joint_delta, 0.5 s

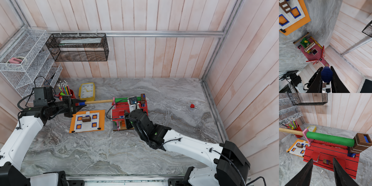R joints 56 77 51 -1 28 19, 294 -22 228, 84 37 -40, 37 -92 -9, 46. L joints 5 73 60 -33 42 -90, 336 217 242, 57 -63 -52, 71 5 71, 20. Camera -124 -62 877, 64 -1 -77, -1 -100 0

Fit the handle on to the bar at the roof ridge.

R500500500500500500501 L468498499518471470498
